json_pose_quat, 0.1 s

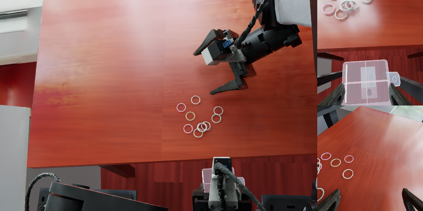R 300 -20 30, -27 83 -48, 92 37 13, 93. L 51 -45 -2, 61 2 -79, 2 -100 -1, 67. Camera 3 -15 724, 30 14 -94, 4 -99 -13
{"right": {"position": [0.300, -0.020, 0.030], "rotation": [0.387, -0.455, -0.731, -0.329], "gripper": 0.093}, "left": {"position": [0.051, -0.045, -0.002], "rotation": [0.010, -0.947, -0.009, -0.321], "gripper": 0.067}}

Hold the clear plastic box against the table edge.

{"right": {"position": [0.298, -0.012, 0.031], "rotation": [0.406, -0.450, -0.719, -0.340]}, "left": {"position": [0.058, -0.043, -0.007], "rotation": [0.005, -0.940, -0.006, -0.341], "gripper": 0.063}}
